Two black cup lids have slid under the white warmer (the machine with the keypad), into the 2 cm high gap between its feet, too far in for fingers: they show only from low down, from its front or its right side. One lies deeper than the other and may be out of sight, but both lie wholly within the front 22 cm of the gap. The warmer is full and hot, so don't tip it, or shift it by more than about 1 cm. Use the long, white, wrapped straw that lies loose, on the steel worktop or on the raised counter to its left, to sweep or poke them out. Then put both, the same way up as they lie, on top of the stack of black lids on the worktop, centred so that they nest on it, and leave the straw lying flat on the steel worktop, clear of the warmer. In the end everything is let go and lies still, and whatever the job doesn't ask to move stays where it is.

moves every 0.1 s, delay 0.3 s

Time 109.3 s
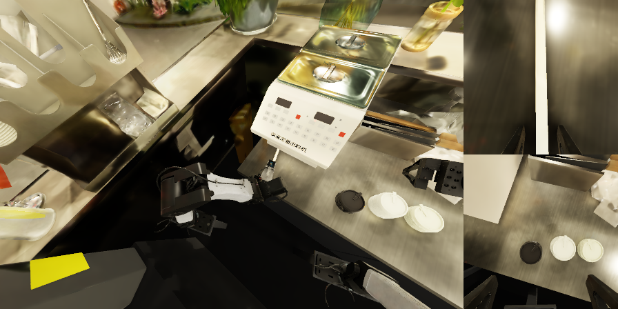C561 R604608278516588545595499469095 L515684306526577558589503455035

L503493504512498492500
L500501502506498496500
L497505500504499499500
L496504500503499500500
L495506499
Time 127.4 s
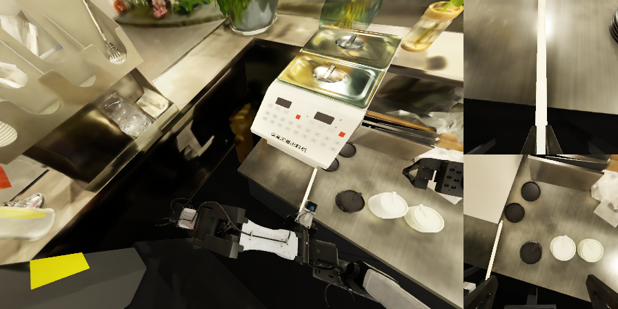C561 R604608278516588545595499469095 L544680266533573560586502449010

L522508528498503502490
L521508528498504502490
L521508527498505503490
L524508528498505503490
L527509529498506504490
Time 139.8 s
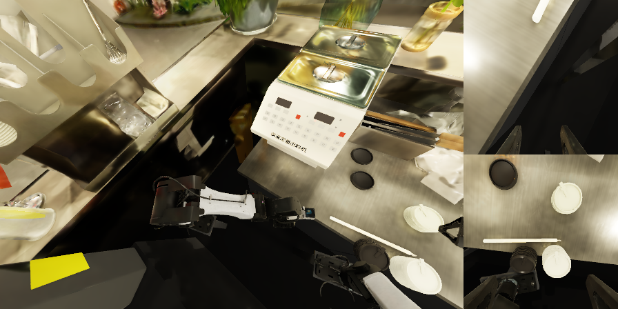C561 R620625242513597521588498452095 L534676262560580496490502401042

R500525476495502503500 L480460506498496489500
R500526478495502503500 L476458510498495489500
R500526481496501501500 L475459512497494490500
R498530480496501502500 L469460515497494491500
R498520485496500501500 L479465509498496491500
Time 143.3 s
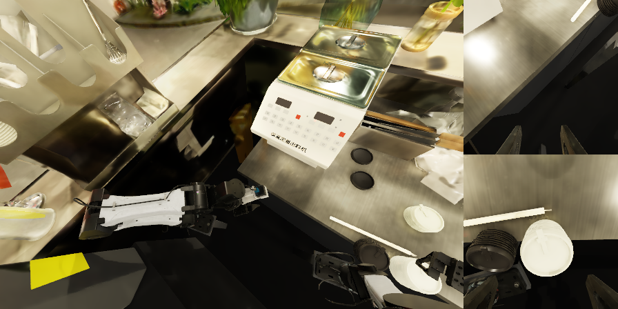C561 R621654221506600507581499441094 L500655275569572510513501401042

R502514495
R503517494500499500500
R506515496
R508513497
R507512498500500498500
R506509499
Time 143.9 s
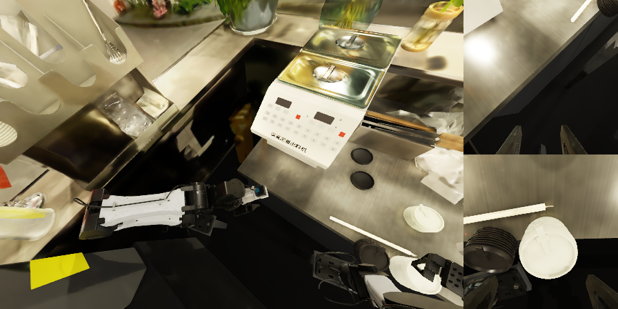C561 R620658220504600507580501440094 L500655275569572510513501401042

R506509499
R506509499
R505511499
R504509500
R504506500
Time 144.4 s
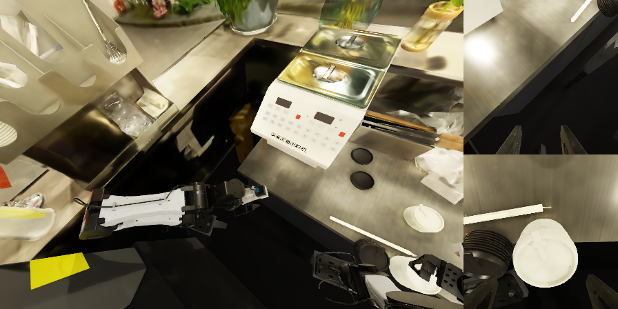C561 R621662219505600507580500440094 L500655275569572510513501401042

R504503500
R504503500
R503503500
R502502500
hold
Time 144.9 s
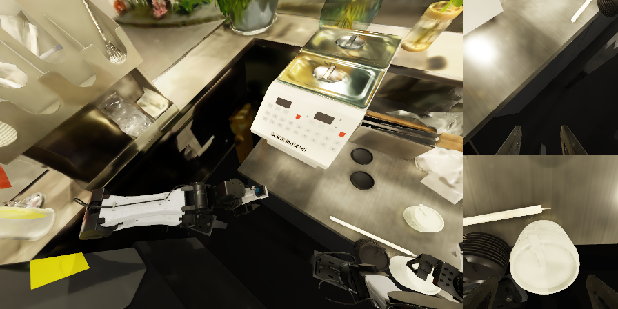C561 R621664219505600507580500440094 L500655275569572510513501401042

hold
hold
hold
hold
R500505500
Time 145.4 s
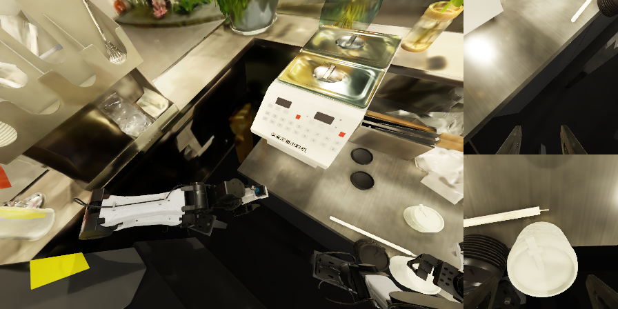C561 R622664219506600507580499440094 L500655275569572510513501401042

R500509499
R499513499
R501514499
R502512500
R504510500
R502510500
R499512501
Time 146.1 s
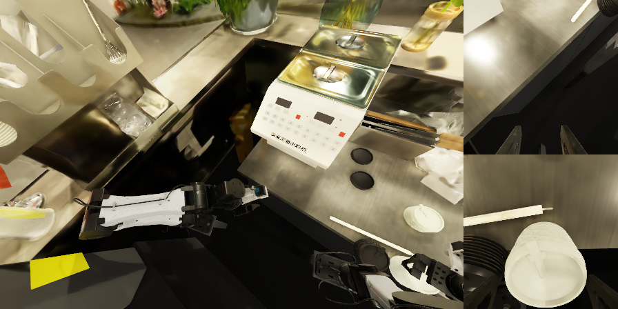C561 R621668219505600507580500440094 L500655275569572510513501401042

R495514501
R492516503502500504500
R488515504503500506500
R486513505503499507500
R487513505503499507500
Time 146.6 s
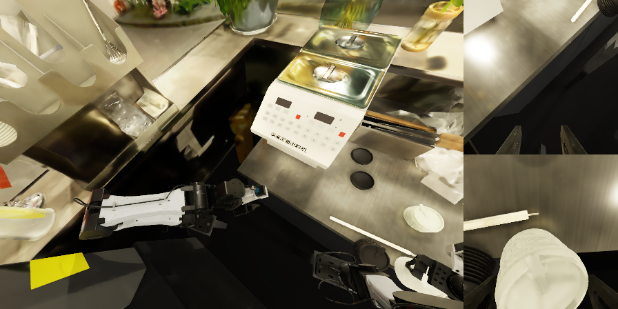C561 R625670217512599504580493440094 L500655275569572510513501401042

R487512505503499507500
R487512505503499507500
R487511505503500506500
R487511505503500506500
R487512505503500506500
R487512505503500507500
R486512505503500507500
R486512505503500507500
R487512505503500506500
R487512505503500507500
R486512505503500507500
R487510505503500507500
R488507506503500506500
R488506506503500506500
R488504506503500507500
R488503505503500507500
R488501506503500507500
R488500506503500507500
R489498506503500507500
R489496506503500506500
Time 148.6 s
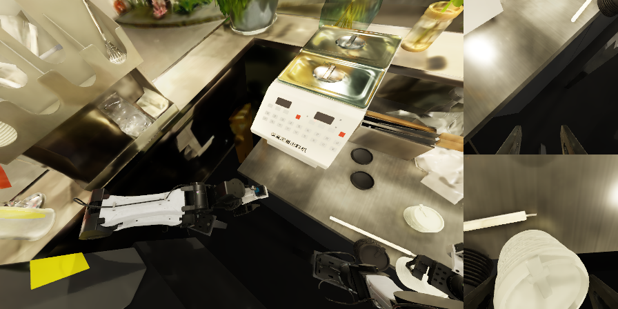C561 R625670217512599504580493440094 L500655275569572510513501401042

R489495506503500506500
R490493506503500505500
R492491506503500505500
R495492505503500503500
R497493505503500502500
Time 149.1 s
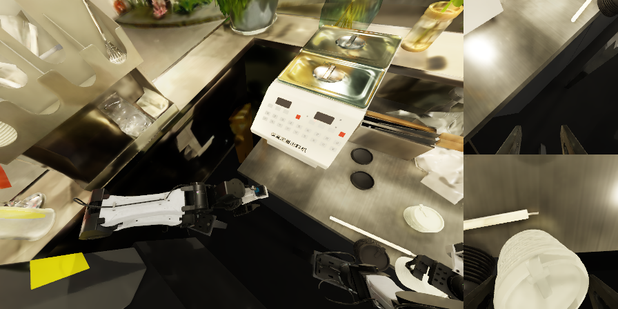C561 R624670217509599504580495440095 L500655275569572510513501401042

R500494505
R502494505
R502494504
R503494504
R503494503
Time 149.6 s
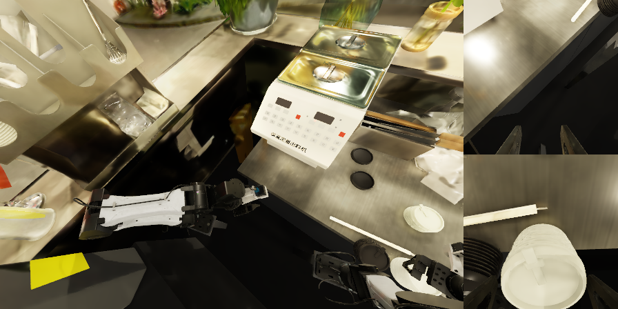C561 R622669218505600505580499440095 L500655275569572510513501401042

R502496503
R500498502
hold
hold
hold
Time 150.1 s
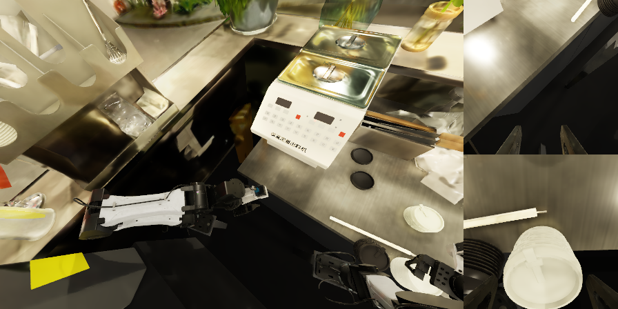C561 R623668218506600507580499440095 L500655275569572510513501401042

hold
R501500499
R501501497
R500501496
R500501495
R500501496
R500501496
R500501497
R500501497
R500501498
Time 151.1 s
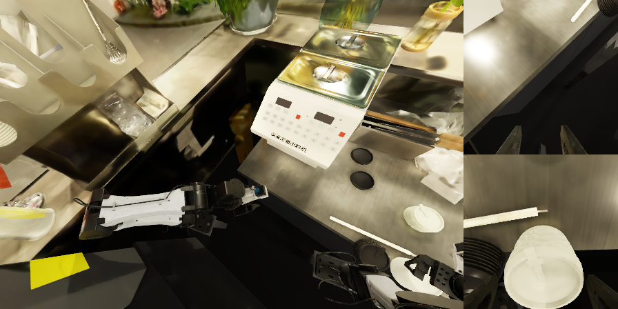C561 R622668218506600507580500440095 L500655275569572510513501401042

R500501498
R500501498
hold
hold
hold
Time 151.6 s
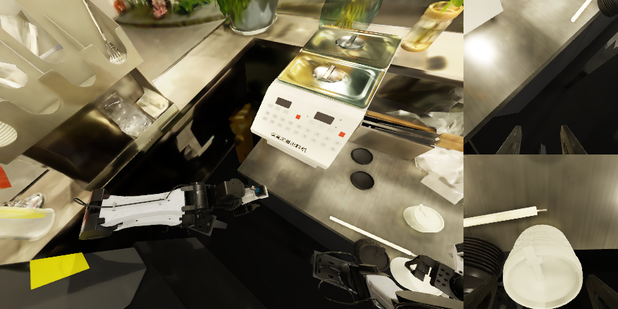C561 R622668218506600507580500440095 L500655275569572510513501401042

hold
R500504500
R499506500
R499509500
R498510500
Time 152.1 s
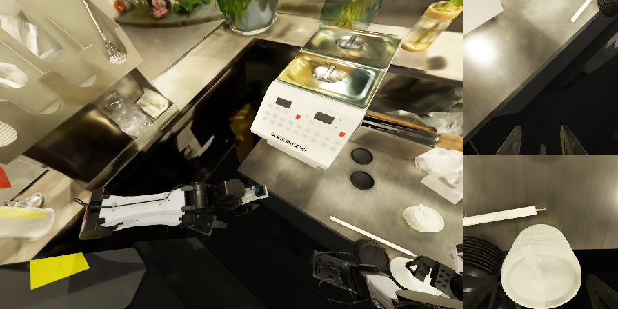C561 R623668218506600507580499441095 L500655275569572510513501401042

R499510499
R499511499
R499509499
R499507500
R499504500
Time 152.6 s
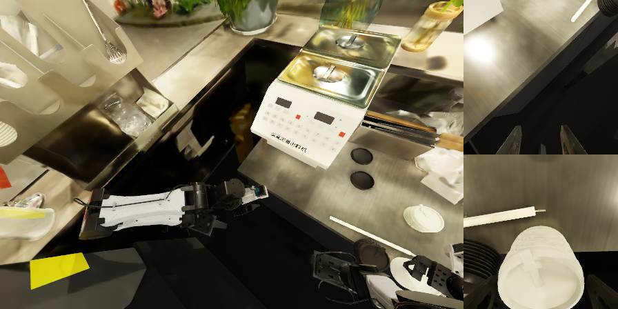C561 R623670217507600507580499440095 L500655275569572510513501401042

R498504500
R497504500
R497504500
R498503500
R498502500
hold
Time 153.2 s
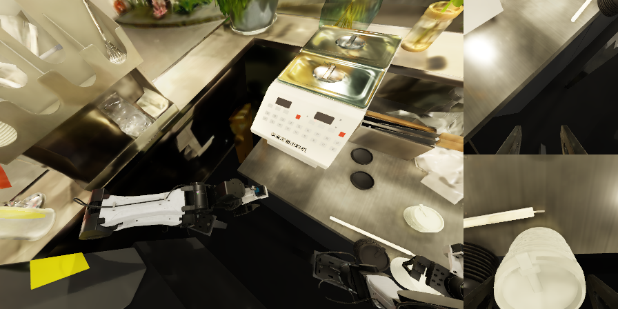C561 R623671217507599507580499441095 L500655275569572510513501401042

hold
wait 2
R500500500500500500484
R500500500500500500484
R500500500500500500489
R500500500500501500490
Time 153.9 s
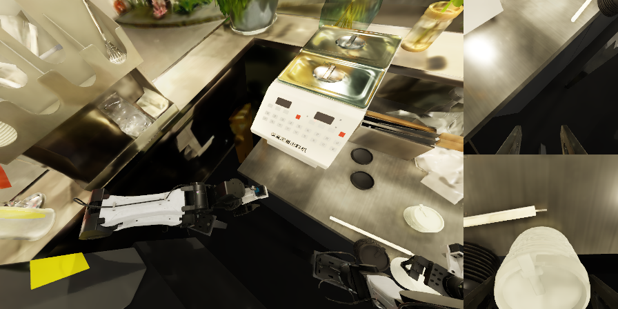C561 R622672217506600507580500441092 L500655275569572510513501401042

R500500500500500500491
R500500500500500500491
R501489501500502500490
R502478502500503500490
R503469509500506500490
R506464515499508499490
R505473529499508499490
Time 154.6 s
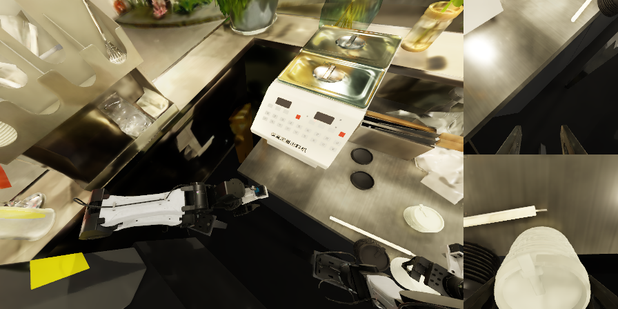C561 R622672217505600507580500440088 L500655275569572510513501401042

R501484537499508501490
R500492532499508501490
R502494532498508500490
R506495535498507499490
R508494534498505498490
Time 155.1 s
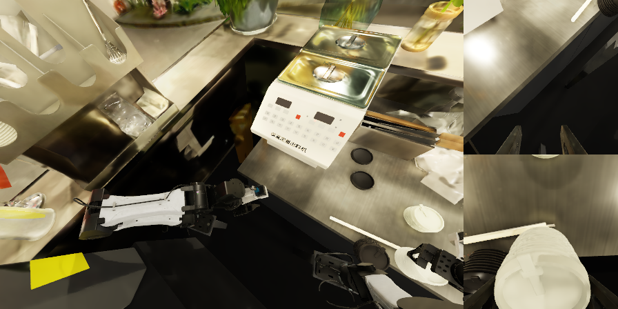C561 R623664227505600508579501438088 L500655275569572510513501401042

R510494536499505497490
R512493538500505496490
R512493536500504495490
R512494538500504495490
R512494541500504495490
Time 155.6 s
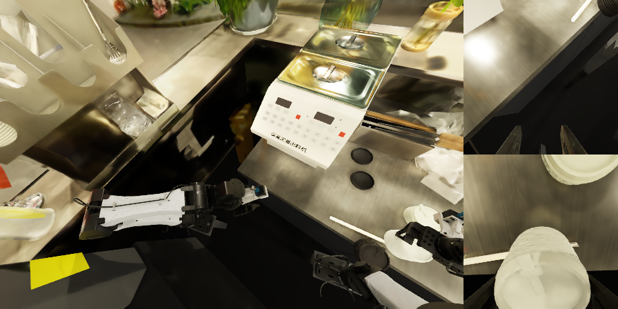C561 R621664241502600506578503437088 L500655275569572510513501401042

R511494538500503495490
R511494537501502495490
R511493533501502496490
R510494531501501496490
R509494528501501496490
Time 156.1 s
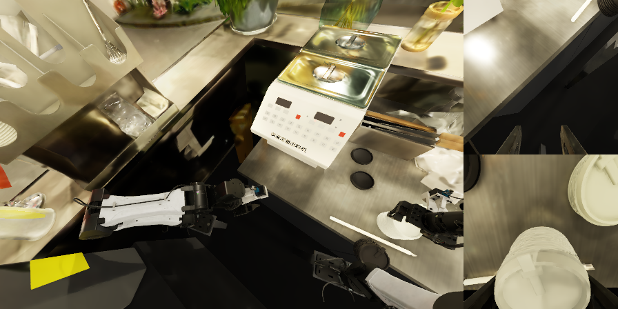C561 R622665256502600506578502438088 L500655275569572510513501401042

R507494521500501496490
R508494518500501496490
R508494516500500496490
R508494515500500496490
R507494515500500496490
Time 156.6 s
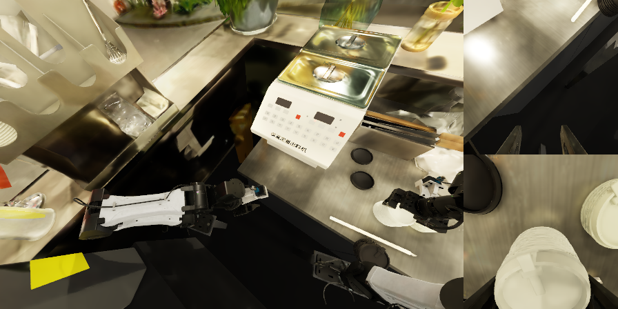C561 R623665265502600506579502439088 L500655275569572510513501401042

R507494515501500496490
R507495515501500497490
R507495513500500497490
R507494511501500497490
R506494509501500497490
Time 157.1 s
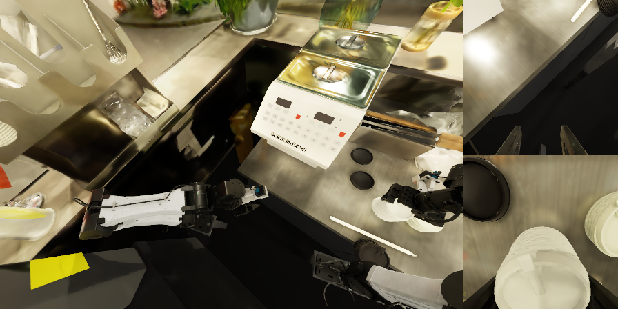C561 R623665269502600506580502440088 L500655275569572510513501401042

R506494507501500496490
R506494507501500496490
R506494506500500496490
R505494506500501497490
R504496503
hold
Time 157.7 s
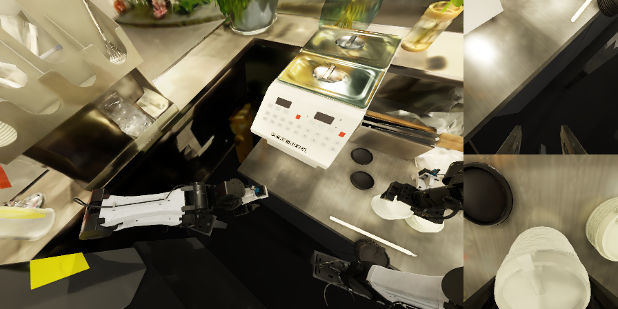C561 R623664271503600506580502440088 L500655275569572510513501401042

R500502498
R499502499
hold
hold
hold
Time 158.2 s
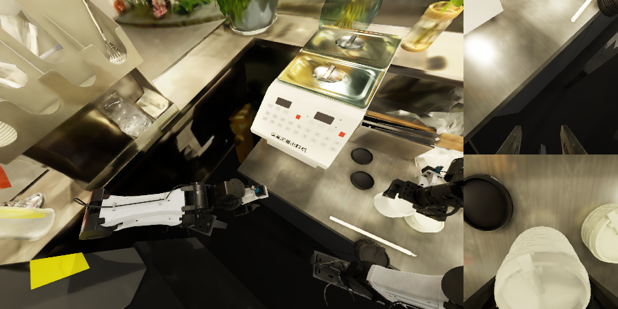C561 R625663272506600507580500440088 L500655275569572510513501401042

hold
R499508500
R499513500
R498518499
R498518498
R498516499
R500513500
R499513500
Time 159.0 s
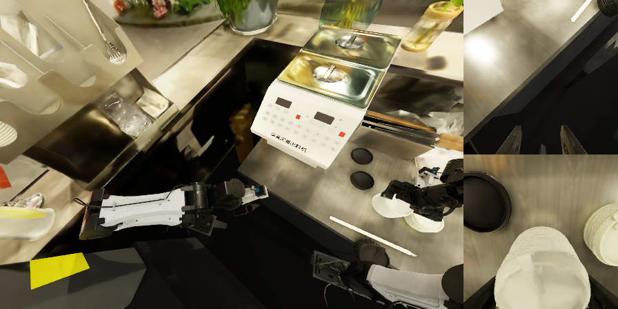C561 R624666272505600506580500440088 L500655275569572510513501401042

R499511500
R499511499
R499512499
R499511498
R498509498
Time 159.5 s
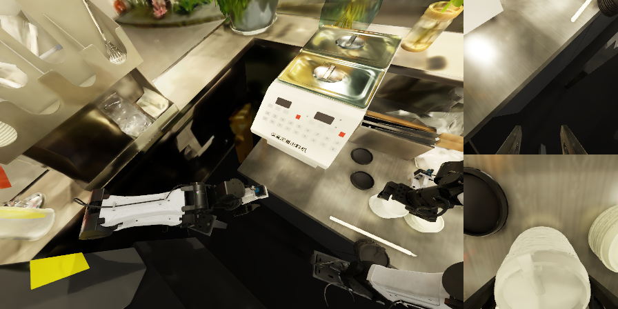C561 R625669272505600506580500440088 L500655275569572510513501401042

R499506499
R498505499
R498505498
R498505498
R498504498
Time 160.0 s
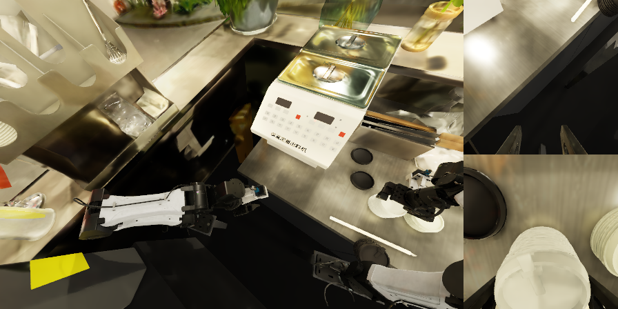C561 R625671272506600507580500440088 L500655275569572510513501401042

R499503499
hold
hold
hold
R500501500501500500514
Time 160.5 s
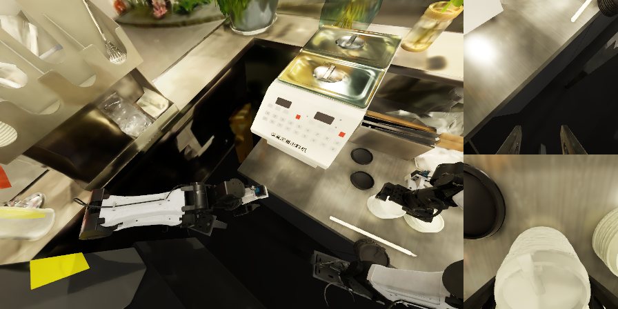C561 R624672272505600506580500440088 L500655275569572510513501401042

R500501500501500500507
R499501499500500500506
hold
R500498500
R501497501
R501487501
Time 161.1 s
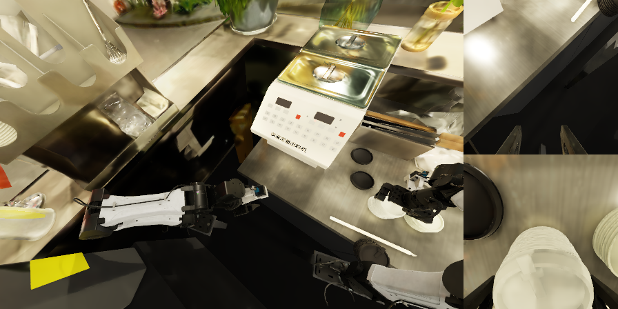C561 R624673271506600506580499440093 L500655275569572510513501401042

R501477500
R501467500
R500461499501499499500
R492466487500498500500
R484473476498498501500
R477483465496498503500
R472492458495498504500
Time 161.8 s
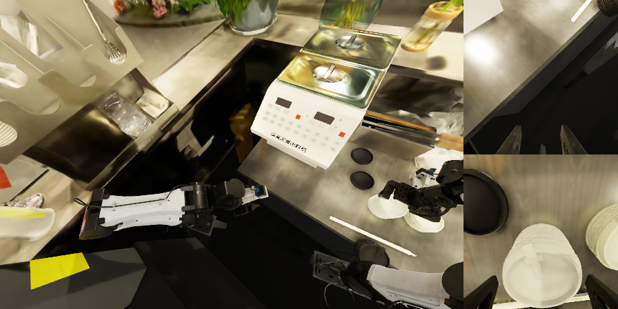C561 R625666272506600506580499440093 L500655275569572510513501401042

R477497463495498504500
R478497464495498504500
R478496464495497503500
R480497468496498503500
R478496465495497503500
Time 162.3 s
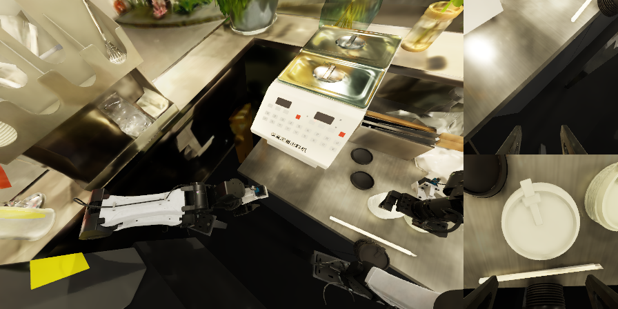C561 R617662261503600503580499440093 L500655275569572510513501401042

R477497463495497503500
R479498466495497503500
R477497463494498504500
R478497464494497504500
R478499464494498504500
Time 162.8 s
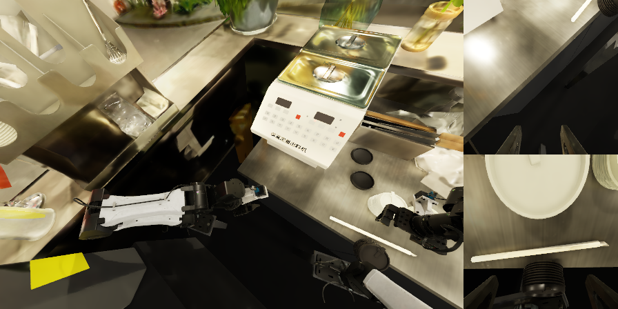C561 R609661249499600499581500441094 L500655275569572510513501401042

R479502467495498503500
R481504472496498503500
R483506476496499503500
R487504481497499503500
R490505485498499502500
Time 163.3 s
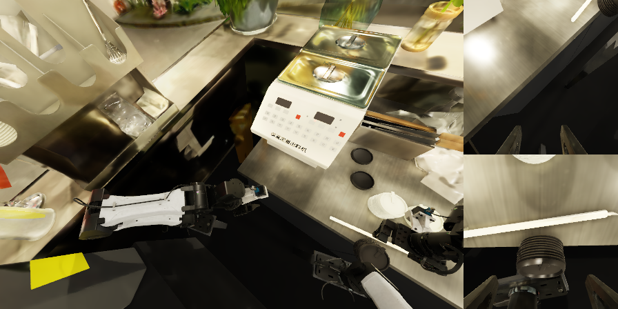C561 R602662238497600495581500441094 L500655275569572510513501401042

R492505487
R492506489
R494506491
R496506492499499500500
R497507493
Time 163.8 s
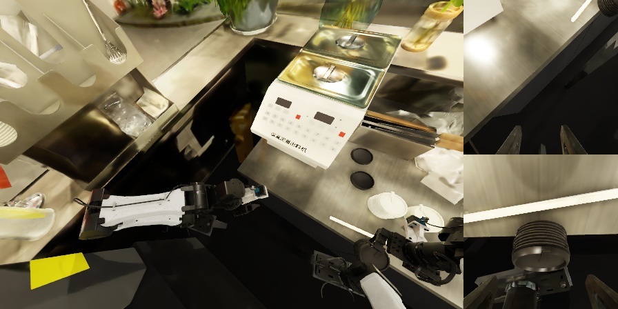C561 R599664232494600493580501440094 L500655275569572510513501401042

R498505494
R499502495
R500500496
R500499497
R500499497
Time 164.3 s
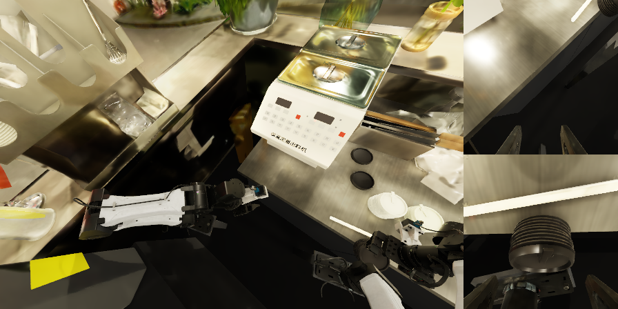C561 R597667230493599493580501440094 L500655275569572510513501401042

R499500497
R499500497
R499500497
R499500498
hold
hold
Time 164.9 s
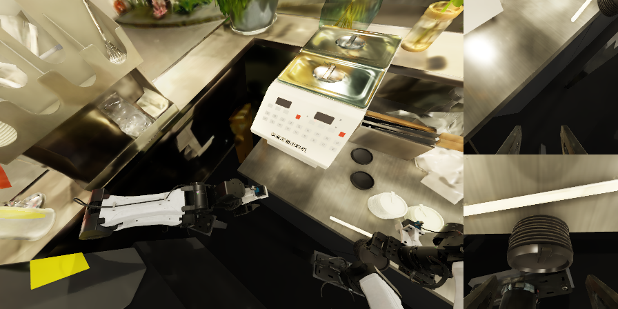C561 R597667230494600493580500440094 L500655275569572510513501401042

hold
R498504500
R497508501500501500500
R498509501
R501508503
R503508504
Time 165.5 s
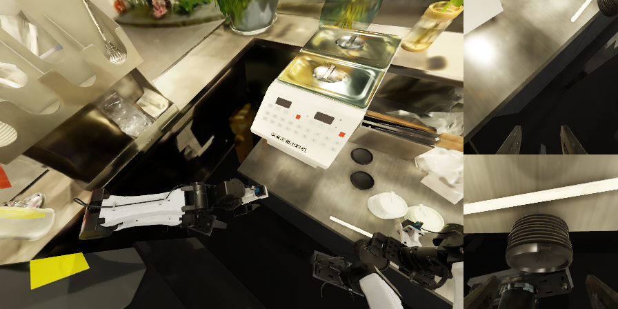C561 R597668229494599492580500441094 L500655275569572510513501401042

R503506505
R503507504
R504507505
R504506504
R504503504
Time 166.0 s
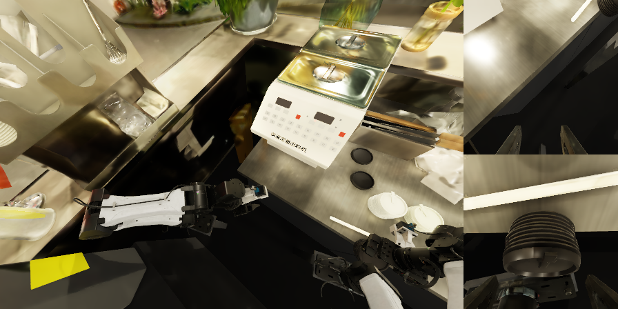C561 R595671228493599491580501441094 L500655275569572510513501401042

R504501504
R503501504
R503501503
R502501503
R502501503
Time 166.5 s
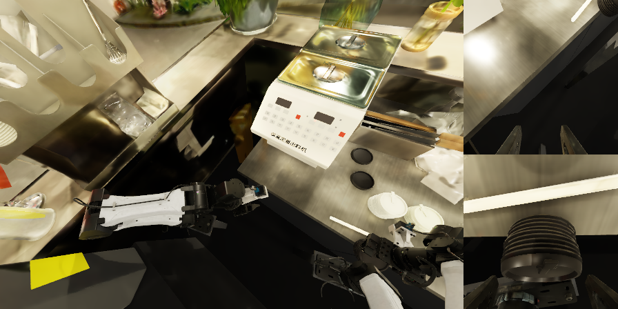C561 R596672229493599492580500441094 L500655275569572510513501401042

R501501502
hold
hold
hold
hold
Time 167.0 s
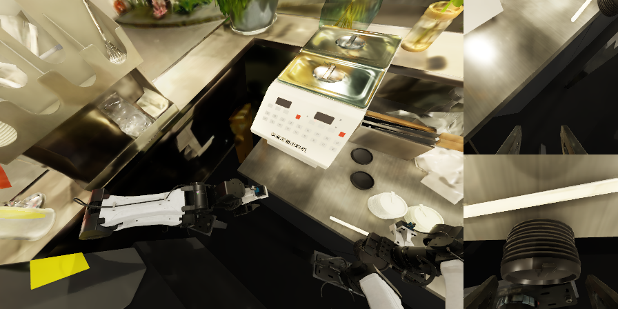C561 R596672229494600492580500440094 L500655275569572510513501401042

R499501501
R499502501
R499503501
R499503501
R500504501
R501505500
R501506500
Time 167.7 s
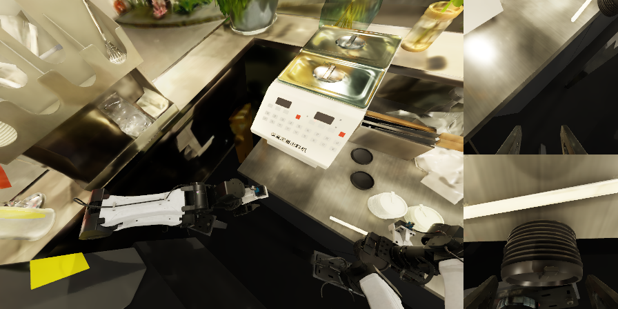C561 R596673229494600492580500440094 L500655275569572510513501401042

R501506500
R502506501
R502506501
R502504501
R502502501
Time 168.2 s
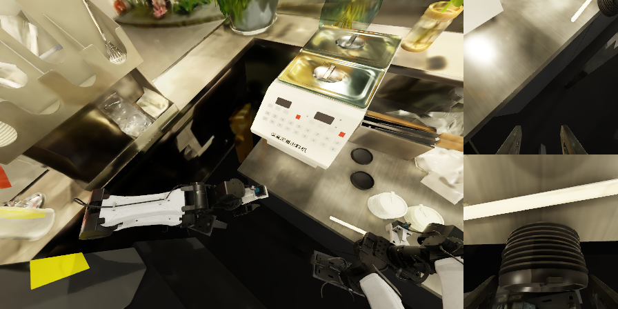C561 R596675229494599492580500440094 L500655275569572510513501401042

R502500501
hold
hold
hold
R501503500
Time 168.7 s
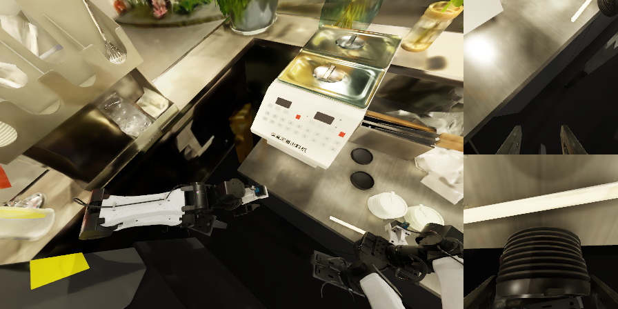C561 R596677230494600492580500440094 L500655275569572510513501401042

R500505500
R500508500
R500508500
R501506501
R502503501
R502501501
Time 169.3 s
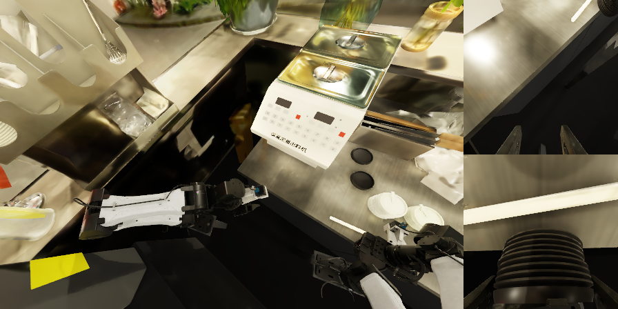C561 R596678229494599492580500440094 L500655275569572510513501401042

hold
hold
hold
hold
R500500499500500501484
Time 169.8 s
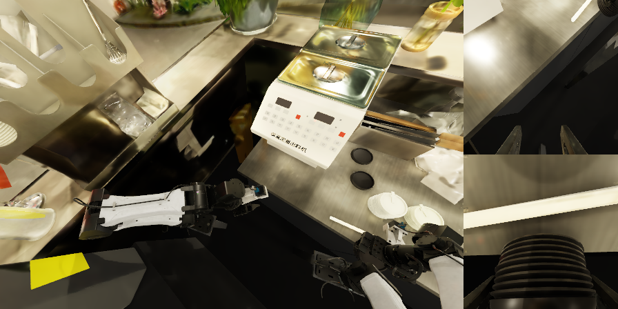C561 R596679230495600492580500440094 L500655275569572510513501401042

R500500499500500501484
R500500500500499500489
R500500500500499500490
R500500500500499500490
R500500500500500500491
R500494501
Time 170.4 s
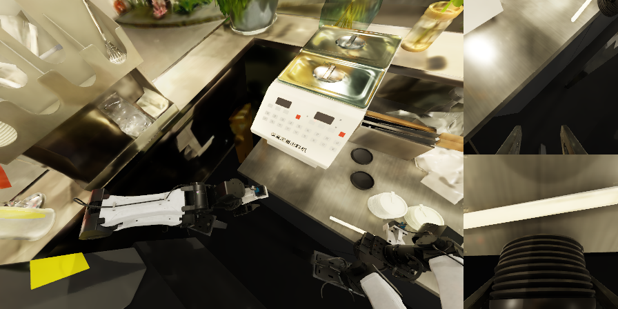C561 R596679230495600492580500440088 L500655275569572510513501401042

R501487502
R502481504500502500490
R502476506500504500490
R501472511500507500490
R497469515499509502490
R494469522499512503490
R492472526498514504490
R490482533497516505490
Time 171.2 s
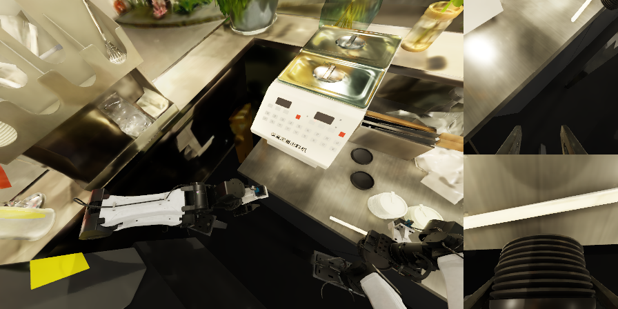C561 R597673232495600492579499438088 L500655275569572510513501401042

R491490539496516506490
R493495531497514504490
R495496534498514503490
R496496538499513502490
R498496535500511502490
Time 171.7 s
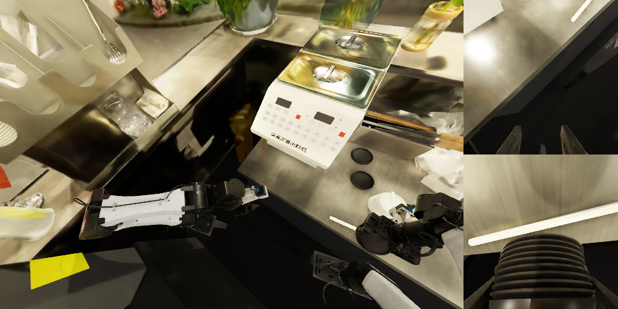C561 R595667244489599488572500431088 L500655275569572510513501401042

R498498538500511502490
R497498538500511502490
R497498535500509501490
R498498533500508501490
R498497529500507501490
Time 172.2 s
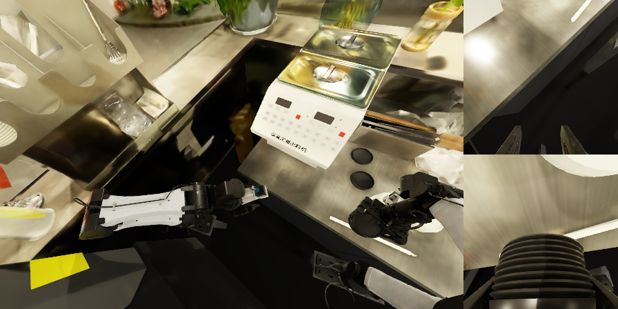C561 R594667256483598486565500424088 L500655275569572510513501401042

R499497528500506501490
R498498524500505501490
R498497518500504501490
R498497516500503501490
R498497515
